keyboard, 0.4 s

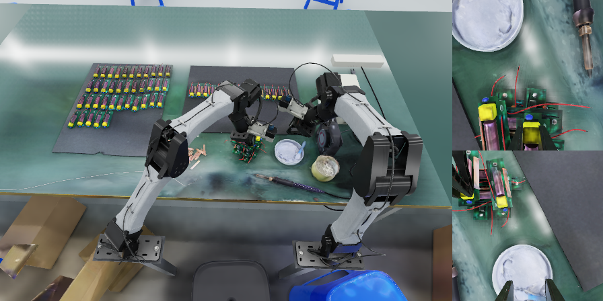R 228 701 514, -45 87 22, 44 -1 90, 29. L 91 748 485, 37 92 -13, -41 4 -91, 14. Camera 836, 0 86 52, 100 0 0

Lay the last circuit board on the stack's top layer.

L> r1 x7
